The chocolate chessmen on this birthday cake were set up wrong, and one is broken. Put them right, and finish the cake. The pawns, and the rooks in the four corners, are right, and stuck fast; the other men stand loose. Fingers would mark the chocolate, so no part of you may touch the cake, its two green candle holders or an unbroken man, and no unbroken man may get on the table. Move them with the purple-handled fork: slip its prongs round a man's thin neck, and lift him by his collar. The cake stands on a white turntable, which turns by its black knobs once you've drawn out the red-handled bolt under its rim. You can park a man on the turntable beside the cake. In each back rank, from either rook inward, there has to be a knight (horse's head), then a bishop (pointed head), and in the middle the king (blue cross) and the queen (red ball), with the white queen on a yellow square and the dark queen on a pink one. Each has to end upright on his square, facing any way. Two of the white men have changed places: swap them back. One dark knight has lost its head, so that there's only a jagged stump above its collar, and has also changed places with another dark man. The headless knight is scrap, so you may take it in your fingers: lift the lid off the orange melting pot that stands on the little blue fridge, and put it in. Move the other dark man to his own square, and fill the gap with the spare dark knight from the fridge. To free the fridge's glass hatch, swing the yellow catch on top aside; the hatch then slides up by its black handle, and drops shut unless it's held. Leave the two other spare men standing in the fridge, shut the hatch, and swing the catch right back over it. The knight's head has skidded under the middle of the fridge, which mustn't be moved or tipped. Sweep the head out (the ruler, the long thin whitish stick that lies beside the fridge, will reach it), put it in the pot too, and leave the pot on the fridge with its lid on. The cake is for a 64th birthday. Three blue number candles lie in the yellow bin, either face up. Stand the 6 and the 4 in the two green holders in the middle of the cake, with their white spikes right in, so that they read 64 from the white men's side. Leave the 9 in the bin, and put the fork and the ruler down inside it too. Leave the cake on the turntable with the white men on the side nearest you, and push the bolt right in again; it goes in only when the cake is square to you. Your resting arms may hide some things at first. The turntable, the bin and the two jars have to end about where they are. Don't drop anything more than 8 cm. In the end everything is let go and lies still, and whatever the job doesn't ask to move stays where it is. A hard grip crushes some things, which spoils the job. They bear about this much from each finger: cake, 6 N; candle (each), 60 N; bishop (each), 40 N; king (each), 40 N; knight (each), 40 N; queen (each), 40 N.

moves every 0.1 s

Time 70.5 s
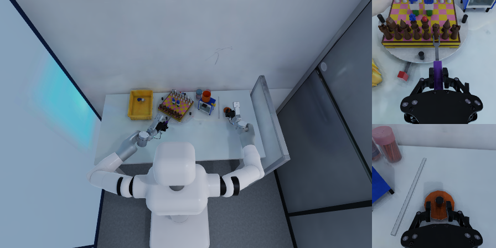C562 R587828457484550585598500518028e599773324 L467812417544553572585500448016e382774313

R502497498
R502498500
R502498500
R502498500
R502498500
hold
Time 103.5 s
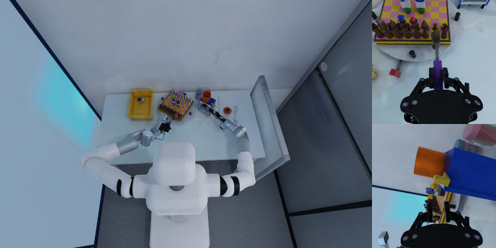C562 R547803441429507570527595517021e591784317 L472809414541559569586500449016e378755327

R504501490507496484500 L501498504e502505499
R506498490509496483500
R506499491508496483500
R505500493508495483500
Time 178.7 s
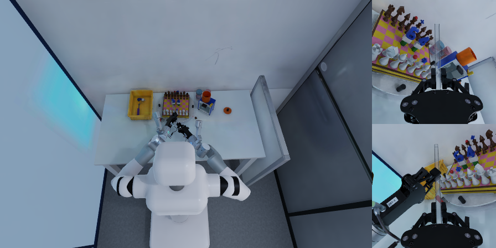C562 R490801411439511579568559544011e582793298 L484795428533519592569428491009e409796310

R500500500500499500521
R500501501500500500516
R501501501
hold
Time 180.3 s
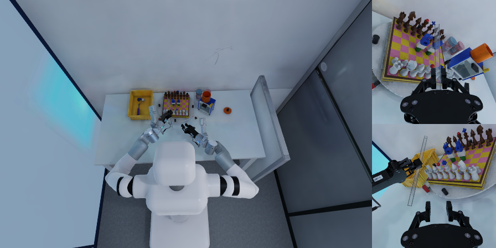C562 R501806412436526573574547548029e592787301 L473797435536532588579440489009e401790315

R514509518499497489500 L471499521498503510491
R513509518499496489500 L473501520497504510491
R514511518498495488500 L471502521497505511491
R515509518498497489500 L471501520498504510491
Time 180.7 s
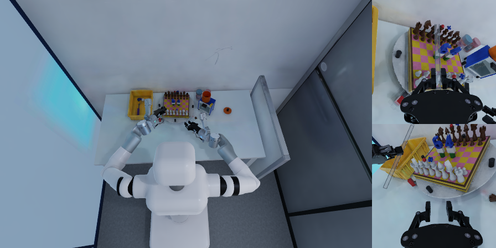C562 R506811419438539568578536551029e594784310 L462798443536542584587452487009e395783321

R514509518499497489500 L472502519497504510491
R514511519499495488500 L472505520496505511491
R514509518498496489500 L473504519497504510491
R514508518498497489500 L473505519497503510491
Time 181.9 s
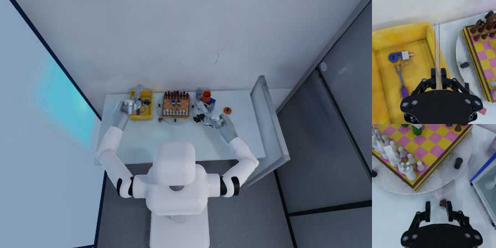C562 R523826440453570553576502564029e592771335 L429809464525569567596492473009e394762342

R505503510499498495500 L477515516497503509491
R500500503 L479523515497503508491
L486518509497502506491
L493520504
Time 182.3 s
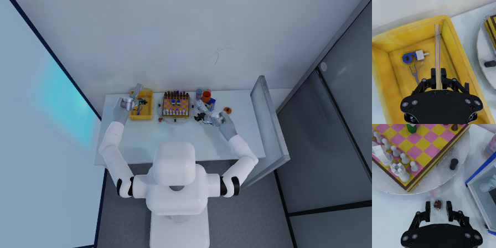C562 R524826442455572553576500565029e591770337 L422817469520574564595500470009e399758348

L500524501
L501526498
L500522498
L501518499
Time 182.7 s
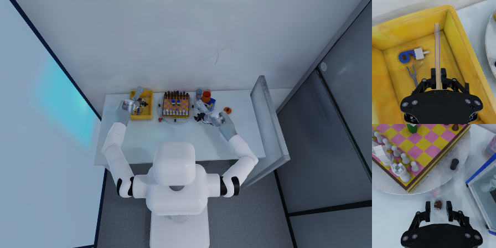C562 R524826441455572553576500565029e591770337 L422825469520574564595500470009e402760349

L501517498
L501514498
L501512499
L501510499
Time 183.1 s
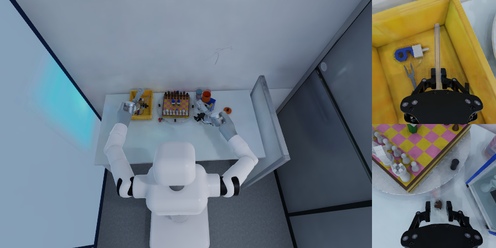C562 R524826441455572553576500565029e591770337 L422830469520574564595500470009e404761349

L501508499
L500508499
L501509498
L501508498
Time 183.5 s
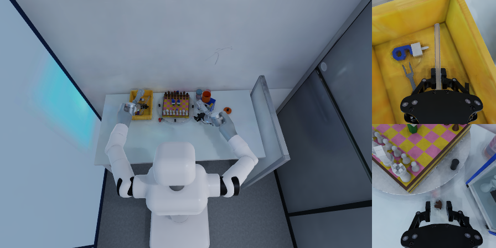C562 R524826441455572553576500565029e591770337 L422832469520574564595500470009e405762350

L501505499
L501502499
hold
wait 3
R499508502500503500500 L500501500500500499514
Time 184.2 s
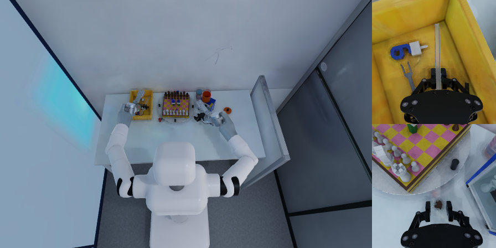C562 R523826442455572553576500565029e590770337 L422833469520574564595500469010e405762350

R498516504500506500500 L500501500500500500513
R497519502499506500500 L499501500500500500511
R499517502499506500500
R500513502500504500500 L500486500
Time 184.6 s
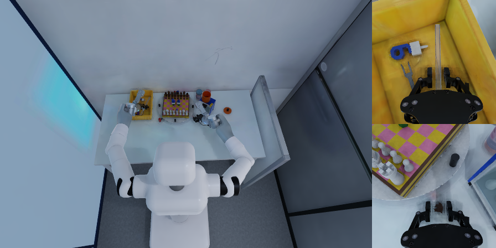C562 R522832443459572556581500559029e587774337 L422833468521575563595500469021e405762349

R500511501 L501472500
R502506501500500500492 L500461498
R502503500500500500492 L500460494
R502501500500500500484 L500472495
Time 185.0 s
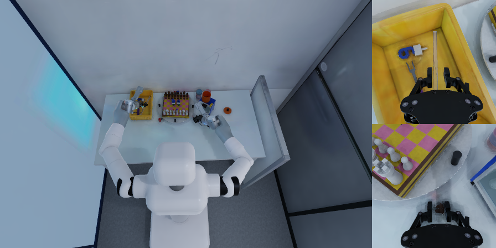C562 R522834443459572556581500559020e586774337 L422820466521575563595500469021e398759346

R502501500500501499486 L500473492
R503501500500501499488 L500470486
R502501499499500500489 L499470486
R501501499499500500494 L501471485
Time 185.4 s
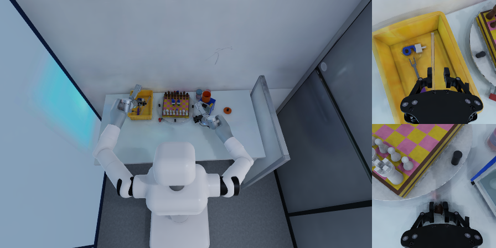C562 R522834443459572556581500559016e586774337 L422809461521575563595500469021e391758342

R503501501500501499494 L500470483
R503501501500501499493 L499471485
R503486497 L500484493
R504471494 L501495498
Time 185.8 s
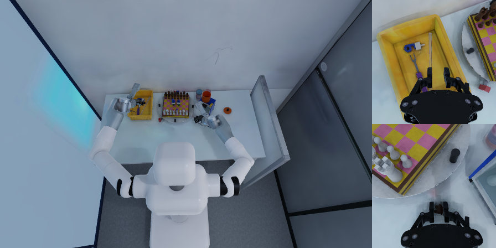C562 R523832442461573556582500558016e587774336 L422801456521574564595500469021e387757338

R502475498
R501474499502501501490
R502467497501502501490
R502460498503502501490 Le497493500
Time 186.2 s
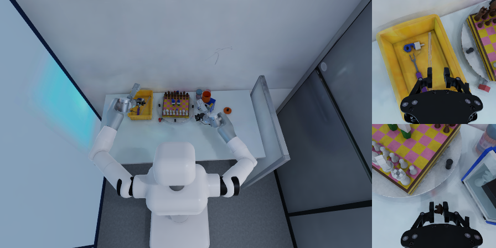C562 R524820440461572557583500556016e590773335 L423801456521574564595499469021e387756338

R502460498503503501490 Le496492500
R502461497502503502490 L498499501
R502460497502503502490
R502473499502502501490
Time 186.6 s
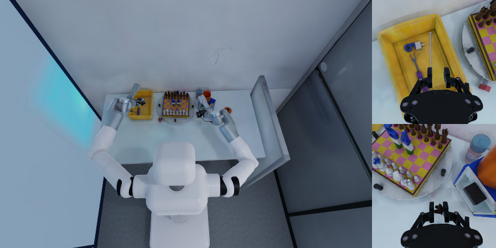C562 R526806439463571560585500552016e592772334 L422801456521574564595500469021e386755338

R501473501502502501490
R504468501502504500490e505491504
R503459503503504501490e506488506
R503471503503502500490 Le497492501
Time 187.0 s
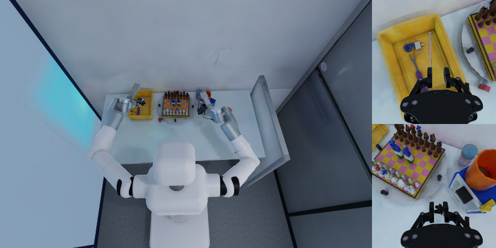C562 R527795439466570563588500548016e593769336 L423801456521574564595499469021e386755338

R505474511503502501490 Le497492501
R509472517502504501490 L498500500
R511466522503505501490e503480515
R505477514503503501490e508479510
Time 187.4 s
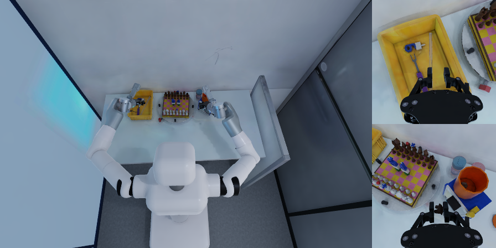C562 R530785445468568566590500544016e593765340 L422801456521574564595500469021e385753338

R511487521503503500490
R513492529501503500490
R514491532502504500490
R506491522502503501490e500482511
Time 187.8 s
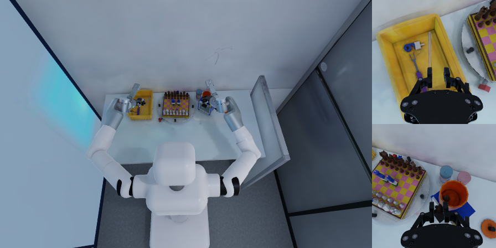C562 R535783455470566569592500540016e592759344 L422801456521574564595500469021e385753338

R505495518e501482509 Le498493501
R509496519501502499490 Le498493501
R508495518502503500490 L498499501
R502496514
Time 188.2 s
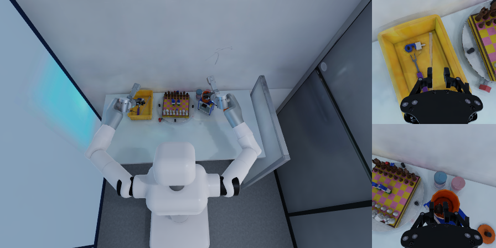C562 R538782462472565570593499537016e592755347 L422801456520574564595500469021e385751338

R502497511e499489506
R502496510e500488505
R503496509501501500490
R504496508
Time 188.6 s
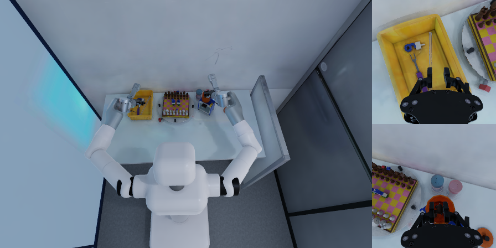C562 R539782465473565571593500536016e591752349 L422801456521574564595500469021e385751338

R501497507
R501497508501501500490
R500497506
R498497503e501493502
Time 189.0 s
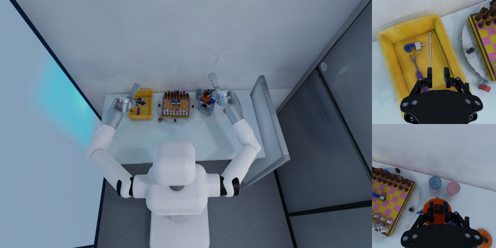C562 R540782467473565571594500535016e590751350 L422801456521574564595500469021e385751338

R498497501e502493501 Le498495500
R501497501 Le498495500
R500497501 L497500500
R499497501
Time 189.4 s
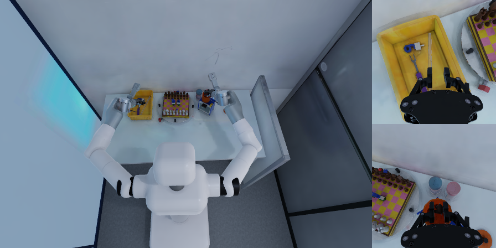C562 R540781467474565571594499535016e591750350 L422801456521574564595500469021e385750339

R499497501
R499498500
hold
hold
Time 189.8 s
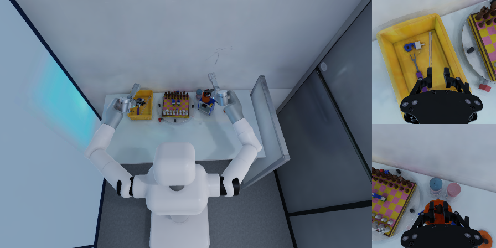C562 R539781467473564572594500535016e591750350 L422801456521574564595500469021e384750338

hold
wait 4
R500507500
R500512500
R500516499
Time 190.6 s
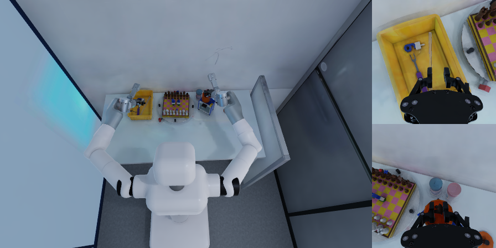C562 R539783468473564572594499535016e591750350 L422801456521574564595500469021e384750339

R500514499
R500512499
R500511499
R500511499
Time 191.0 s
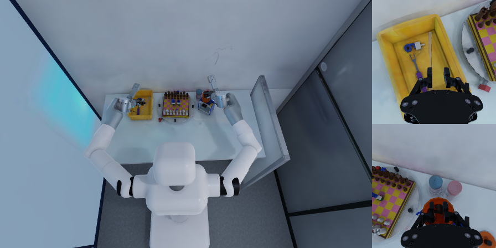C562 R539786468473564572594499535016e591751349 L422801456521574564595500469021e384750339

R500511499
R500510499
R500507499499500500514
R500504499499500500507
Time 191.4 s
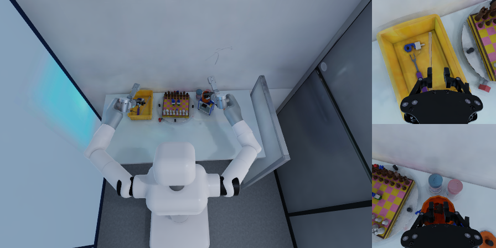C562 R540788467474564572594499535021e591752349 L422801456521574564595500469021e384750339

R499503500
R499503500
R499502500
R499502499
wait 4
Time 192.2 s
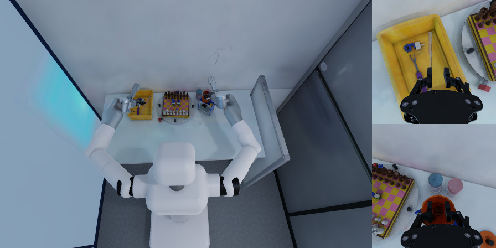C562 R540789467474565572594500535023e591752349 L422801456521574564595500469021e384750339

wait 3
R501485500500500500508
R502471499500500500508
R516471496503501501505
R530483490504502501500
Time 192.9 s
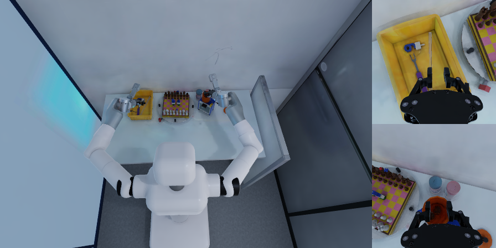C562 R543781465473563573594500535030e593750347 L422801456521574564595500469021e384750339

R535495487502503500500
R532503488502503501500
R532509489503503501500
R532514489502503500500
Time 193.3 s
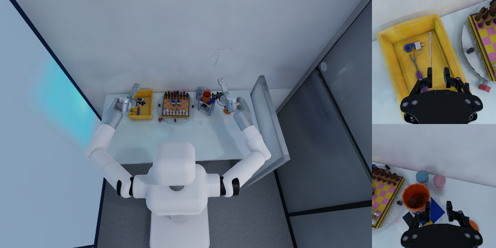C562 R556783461476560576595499531030e602751339 L422801456521574564595500469021e384750339

R528519491502503500500
R526524493502503501500
R524527493
R523529494501502500500
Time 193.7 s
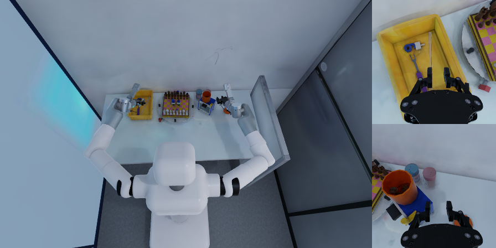C562 R565791459477557579596499528030e606753332 L422801456521574564595500469021e384750339

R524532495502503500500
R522533494501503500500
R522533495501503500500
R522533496501503501500
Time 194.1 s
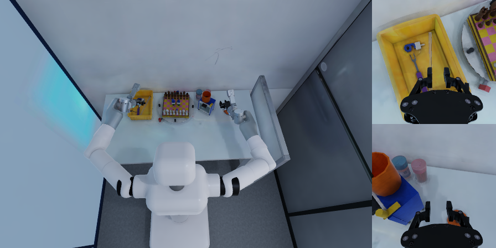C562 R572803458479554581597499525030e607756328 L422801456521574564595500469021e384750339

R522533495500503500500
R522533495501503500500
R521532496502503500500
R520532495
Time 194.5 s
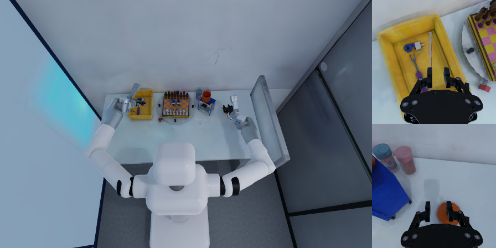C562 R580815457482552583598499522030e607759326 L422801456521574564595500469021e384750339

R511520497
R510515498501501501500
R509514499e496509497
R511517497500502500500
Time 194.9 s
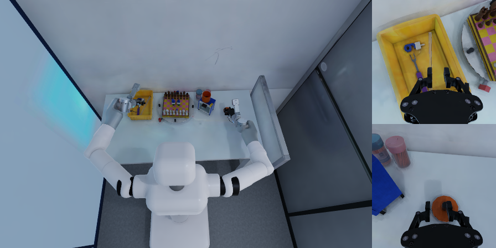C562 R584821456482551584598499521030e606762325 L422801456521574564595500469021e384750339

R509512499
R507509499
R506507500
R505507500501501500500
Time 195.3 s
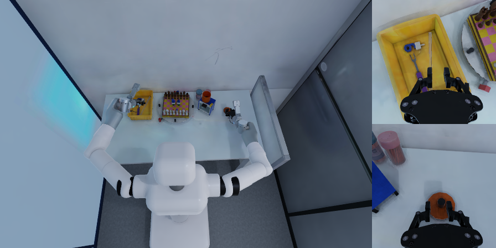C562 R586825456483551585598500519030e605763325 L422801456521574564595500469021e384750339

R505508499
R505509498
R505507499
R503504499
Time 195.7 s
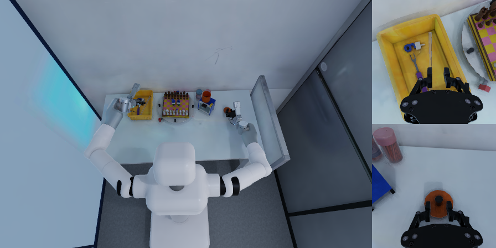C562 R587827456484550585598500519030e604764325 L422801456521574564595500469021e384750339

R502502499
R501501500
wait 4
R499506509
R498513517
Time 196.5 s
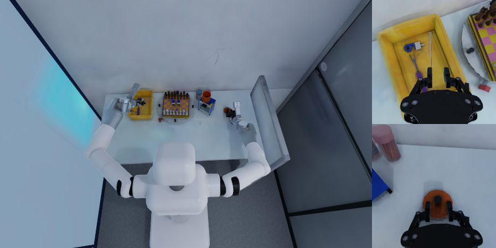C562 R588830458484550585598499519030e603765327 L422801456521574564595500469021e384750339

R496512518
R498509516
R500503509501501500494
R501500503500501500494
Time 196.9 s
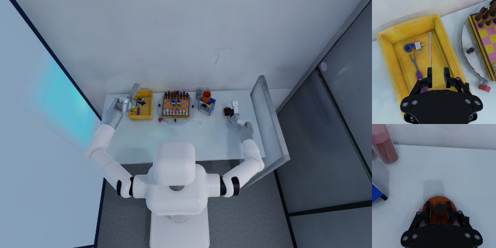C562 R586833462484550585598499519027e597767333 L422801456521574564595500469021e384750339

R501499501500500500488
R501499501500500500488
R501499501500500500489
R500499501500500500491
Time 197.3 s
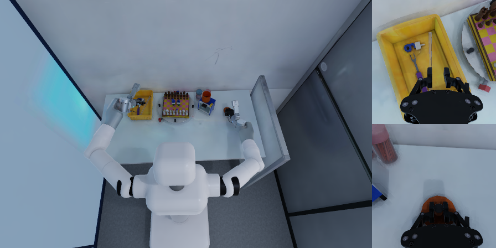C562 R587833462484550585598499519016e597767333 L422801456521574564595500469021e384750339

R500500500500500500494
R500500500500500500495
R500496500500500500504
R500492500
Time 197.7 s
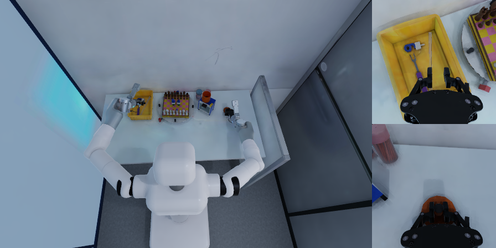C562 R586832462484551585598500519016e598766332 L422801456521574564595500469021e384750339

R496474499
R493459498
R484448497
R478446496
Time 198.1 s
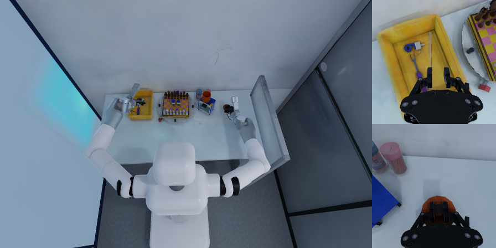C562 R582817461485551584598500518016e603762329 L422801456521574564595500469021e384750339

R474444495
R474443494
R474444495e505495496
R473444496e501497500
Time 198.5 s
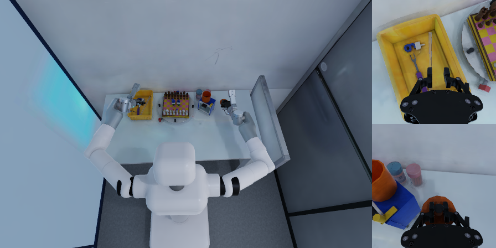C562 R572796458485551584598499518016e607758327 L422801456521574564595500469021e384750339

R467449499
R461453502
R460466508
R462480512
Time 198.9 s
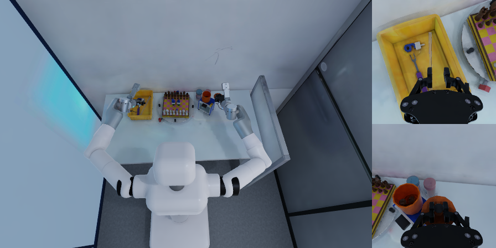C562 R558781459485551585598499518016e603759333 L422801456521574564595500469021e384750339

R466490512
R478495508
R483498507
R485501508
